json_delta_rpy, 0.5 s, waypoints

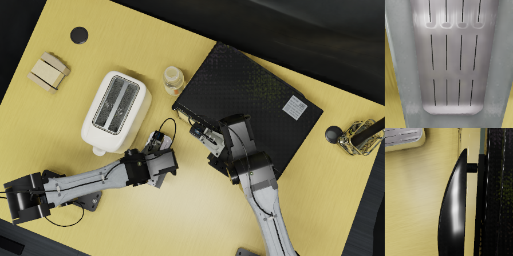R 288 -49 240, 9 31 -95, 98 -21 3, 35. L 156 126 73, -2 1 -100, -4 -100 -1, 85. Camera 229 2 1216, 8 3 -100, 37 -93 0

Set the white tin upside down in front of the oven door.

{"right": {"position": {"x": 1.2, "y": -4.9, "z": 18.4}, "rotation": {"roll": 0.0, "pitch": -3.9, "yaw": -1.5}, "grip": 0.39}, "left": {"grip": 0.93}}
